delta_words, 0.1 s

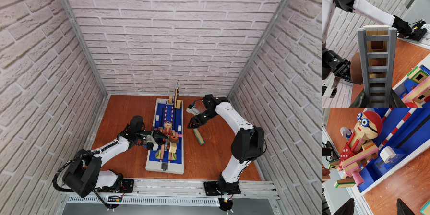R 193 710 425, -63 77 -11, 60 58 55, 56. L 28 672 312, 97 14 -19, -22 77 -60, 31. Camera 890, 1 78 63, 100 -1 0

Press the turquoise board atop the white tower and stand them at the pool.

R right 42 down 51 away 21 tipnear 8 cw 6 tipright 21 close 1 L close 31
